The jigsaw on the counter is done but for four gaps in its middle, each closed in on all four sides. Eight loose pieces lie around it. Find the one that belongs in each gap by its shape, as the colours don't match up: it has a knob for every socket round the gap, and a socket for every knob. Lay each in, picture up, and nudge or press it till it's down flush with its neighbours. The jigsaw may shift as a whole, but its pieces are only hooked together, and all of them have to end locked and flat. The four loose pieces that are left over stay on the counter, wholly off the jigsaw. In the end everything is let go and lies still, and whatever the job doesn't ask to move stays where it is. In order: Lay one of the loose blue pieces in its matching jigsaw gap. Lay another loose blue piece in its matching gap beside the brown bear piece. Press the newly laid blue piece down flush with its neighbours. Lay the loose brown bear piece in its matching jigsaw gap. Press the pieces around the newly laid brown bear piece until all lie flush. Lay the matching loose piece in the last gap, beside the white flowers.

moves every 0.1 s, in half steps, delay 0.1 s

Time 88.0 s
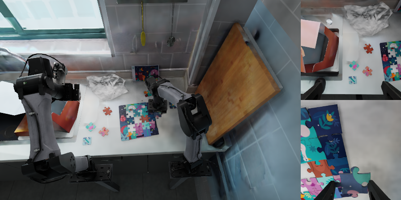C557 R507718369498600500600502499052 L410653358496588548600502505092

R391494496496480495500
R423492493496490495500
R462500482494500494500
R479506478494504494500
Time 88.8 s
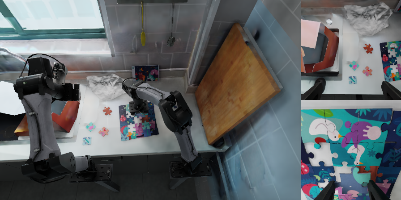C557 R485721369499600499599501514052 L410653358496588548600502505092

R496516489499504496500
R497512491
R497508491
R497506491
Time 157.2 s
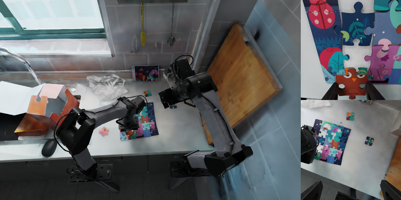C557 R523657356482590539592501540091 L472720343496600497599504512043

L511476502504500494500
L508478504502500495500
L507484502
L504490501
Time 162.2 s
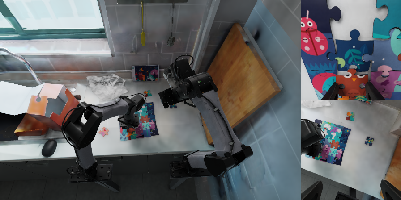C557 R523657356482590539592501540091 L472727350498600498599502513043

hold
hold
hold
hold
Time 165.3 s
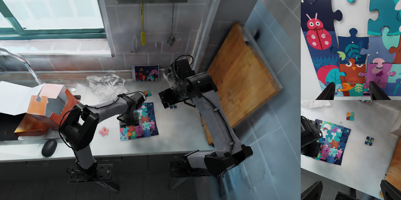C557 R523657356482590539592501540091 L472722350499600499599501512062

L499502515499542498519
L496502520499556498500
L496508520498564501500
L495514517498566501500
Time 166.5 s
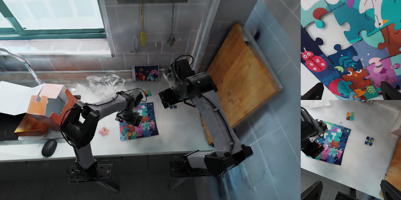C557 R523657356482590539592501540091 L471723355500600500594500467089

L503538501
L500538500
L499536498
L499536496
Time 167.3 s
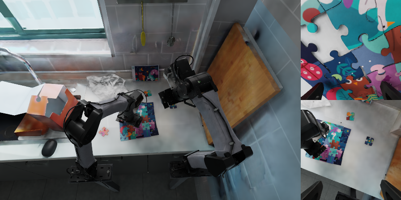C557 R523657356482590539592501540091 L472727355500600499594500466089

L503504501
L500504500
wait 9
L500504500501500502495
L500504500501500502495
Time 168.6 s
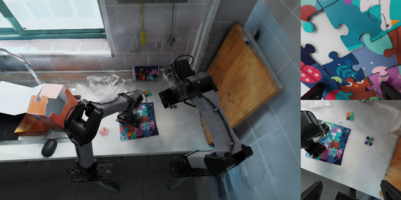C557 R523657356482590539592501540091 L471728355500600498594500465088

hold
hold
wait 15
L499502498500500500494
L499502498500500500494
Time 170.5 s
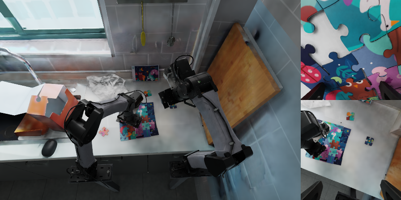C557 R523657356482590539592501540091 L471728355500600498594500465084

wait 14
L499502498
hold
hold
L499502498498500501494
L499502498498500501494
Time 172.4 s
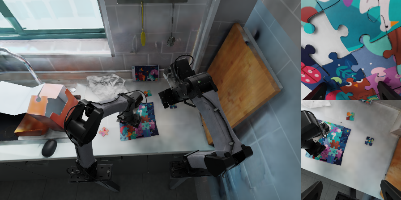C557 R523657356482590539592501540091 L472728355500600499594500465079

L499504498
L499504496
L499502496
L499504496
L499504496
L499502496
L499504496
L499502498
L499502498
L499502496
L499504496
L499504496
L497502499
L497502497
L499502496
L499502496
L499504496
L499502496498500501494
L499504496498500501495
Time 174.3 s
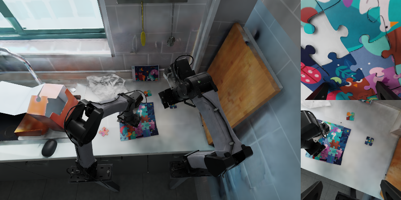C557 R523657356482590539592501540091 L472728355500600499594500465074

L499504496
L497504497
L497504497
L499502496
L499502496
L499502496
L499502496
L499502496
L497502497
L497502497
L499502496
L499502496
L499502496
L497502497
L497502497
L499502496
L499502496
L499502496
L497500497
L497500497
L499498496
L499496496
L499492496
L499486496
L499482498
L499476498
L499470498
L499466498
L499462498
L499462498
L499462498
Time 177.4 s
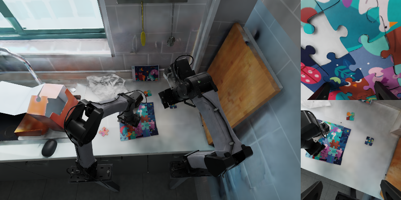C557 R523657356482590539592501540091 L472728355500600499594500465070

L501464502
L501464502
L503468501
L499476498
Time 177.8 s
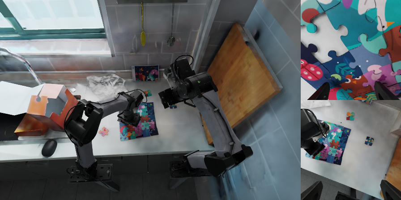C557 R523657356482590539592501540091 L472726355499600498594500465070

L499480496
L500484500
L503490503
L503496503
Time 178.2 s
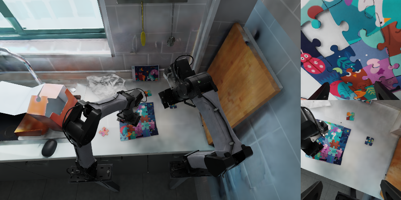C557 R523657356482590539592501540091 L471723355499600498594500465070

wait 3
L499488503
L498474501502502499500
L477444495503510501500
L456422488501516502500
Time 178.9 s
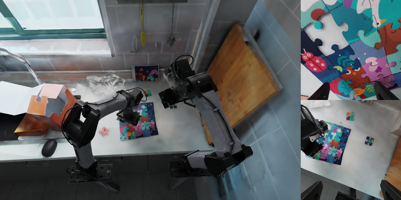C557 R523657356482590539592501540091 L471721355500600499593500465070

L407432471499528503500
L367456458498536505500
L352498446494540508500
L357530436489542510500
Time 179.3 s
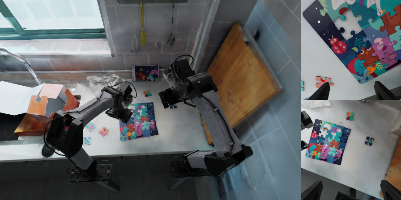C557 R523657356482590539592501540091 L459709353503600504589499455070

L389548448490538508500
L410552461492532507500
L443544477497524503500
L464538494501516502500
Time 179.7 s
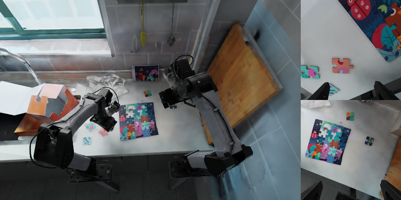C557 R523657356482590539592501540091 L441713345500600498583499444070

L482526502503510501500
L489520504503506501500
L492518503
L492518501
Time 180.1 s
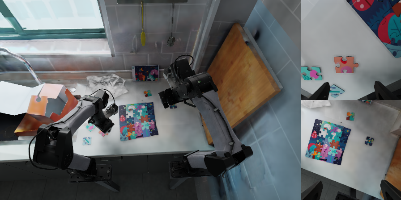C557 R523657356482590539592501540091 L438715344500600498579499439070

L492518501
L491516499
L494514500
L496508501
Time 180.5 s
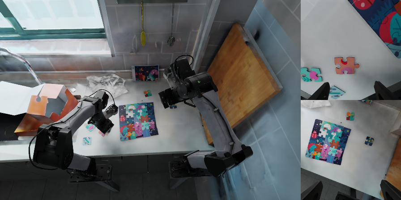C557 R523657356482590539592501540091 L438716344500600499579499439070

L497506503
L498504501
L497504499
L499502496
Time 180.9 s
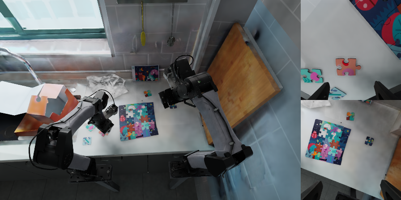C557 R523657356482590539592501540091 L437716345500600500579500439070

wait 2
L495506498
L493510498498502501500
L489522500
L490532501500506500500
L492542503
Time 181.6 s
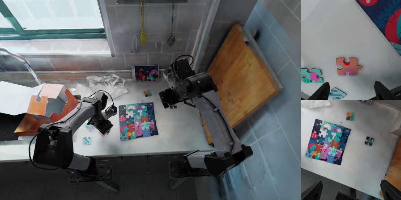C557 R523657356482590539592501540091 L436718344500600499579500439070

L498544505
L501540510
L502536512
L502526512
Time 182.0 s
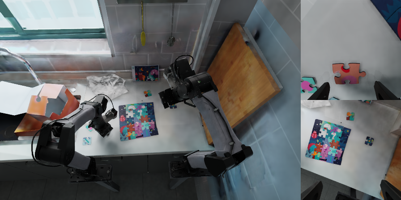C557 R523657356482590539592501540091 L435725343499600498578499437070

L501520510
L501514510
L503510508
L501508504
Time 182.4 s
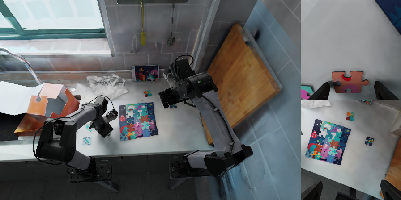C557 R523657356482590539592501540091 L435728344500600499578500437070

L501504502
L500504500
hold
hold
hold
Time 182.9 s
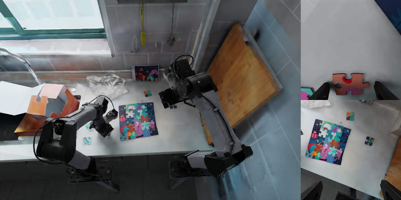C557 R523657356482590539592501540091 L435728344500600500578500437070

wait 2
L500502500498500501495
L500502500498500501495
L500502500498500501492
L498502501501500502492
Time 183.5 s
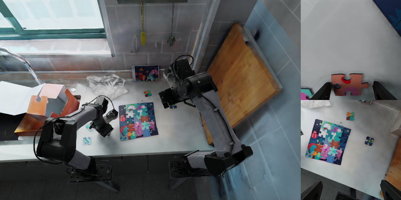C557 R523657356482590539592501540091 L435728344500600499578499437065

L499502503501500502492
L498502501501500502492
L499502503501500502492
L498502501501500502492
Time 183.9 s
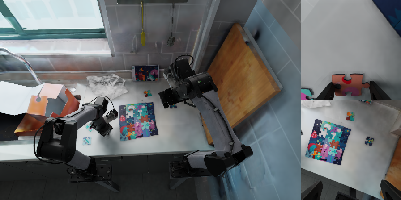C557 R523657356482590539592501540091 L435728344501600499578499437054

L498502501501500502492
L498502501501500502495
L498502501499500503495
L498488501499500503506
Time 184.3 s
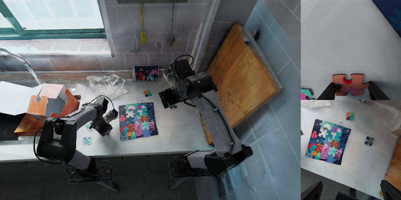C557 R523657356482590539592501540091 L435728344501600499578499437052

L499472503
L508436512501488502500
L521402522501476502500
L553400556502452499500
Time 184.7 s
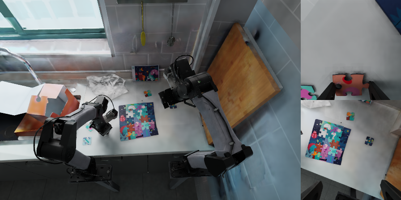C557 R523657356482590539592501540091 L435726345499600499579500439052

L579416570499432498500
L596456575492414496500
L597486572489402498500
L598494576490402497500
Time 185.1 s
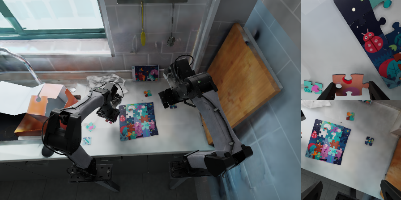C557 R523657356482590539592501540091 L447717360499600502593502462052

L600492581495404498500
L585486568497426497500
L565484547497446497500
L544490510495466498500
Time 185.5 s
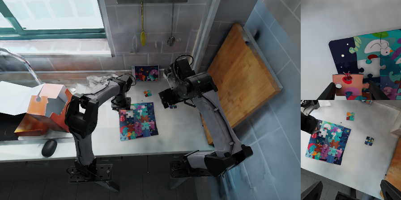C557 R523657356482590539592501540091 L462719375499600501600501500052

L535498490493480498500
L531504481493488498500
L531508481495492498500
L527508486497494497500
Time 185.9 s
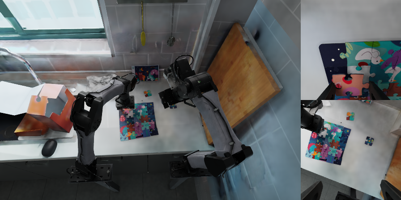C557 R523657356482590539592501540091 L466721376498600500600502509052

L522508490
L516508492
L514508493
L513502494
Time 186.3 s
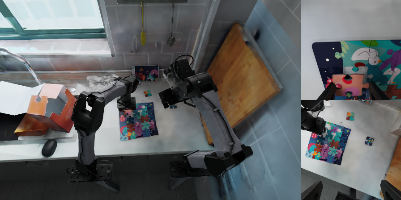C557 R523657356482590539592501540091 L467723375498600500599502511052

L513500494
L513498494
L512498492
L512496492
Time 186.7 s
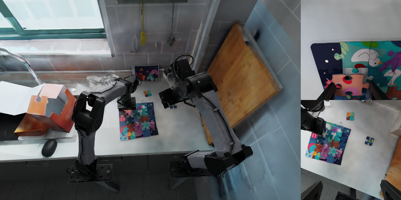C557 R523657356482590539592501540091 L467723375498600500599502511052

L512496492
L508498493
L505496496
L503498497
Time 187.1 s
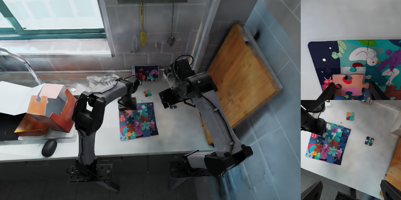C557 R523657356482590539592501540091 L468723375499600500599501511052

L501498497
hold
hold
hold
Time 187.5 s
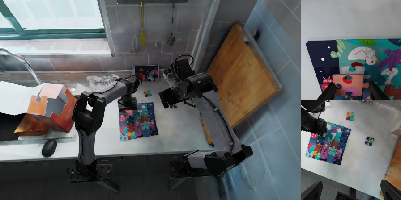C557 R523657356482590539592501540091 L469723374499600499599501512052

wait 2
L501498497
L504500494499498503500
L506504494
L508508493499496503500
L505512496
L503516497
